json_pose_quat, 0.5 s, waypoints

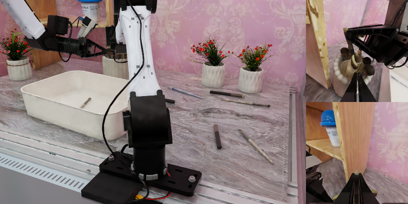R 521 61 197, 81 59 -2, 59 -81 1, 10. L 468 96 132, 42 -89 -16, -84 -45 30, 4. Camera -438 -509 378, 84 38 -39, 41 -91 0
{"right": {"position": [0.521, 0.061, 0.197], "rotation": [0.214, -0.677, -0.224, -0.668], "gripper": 0.010}, "left": {"position": [0.468, 0.096, 0.132], "rotation": [0.428, 0.698, -0.305, 0.487], "gripper": 0.004}}

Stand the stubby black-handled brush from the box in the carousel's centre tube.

{"right": {"position": [0.506, 0.054, 0.167], "rotation": [0.174, -0.789, -0.253, -0.532], "gripper": 0.008}, "left": {"position": [0.465, 0.096, 0.118], "rotation": [0.432, 0.714, -0.294, 0.466], "gripper": 0.005}}
